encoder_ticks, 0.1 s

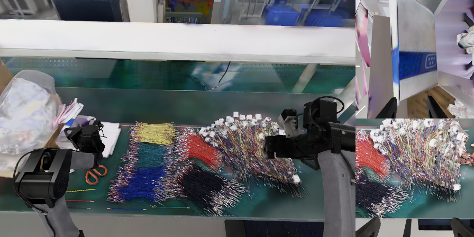R joints -13 76 98 -84 -5 -11, 276 -355 303, 46 -1 -89, -1 -100 1, 92. L joints 2 110 50 50 -59 79, 439 470 150, 48 87 -9, -3 -8 -100, 41. Camera -70 -17 820, 68 0 -74, 2 -100 2
1904,2918,3167,1092,1995,1925,92,2069,3302,2619,2613,1375,2948,41

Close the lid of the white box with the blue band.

1904,2918,3167,1092,1995,1925,92,2057,3324,2591,2618,1389,2942,40
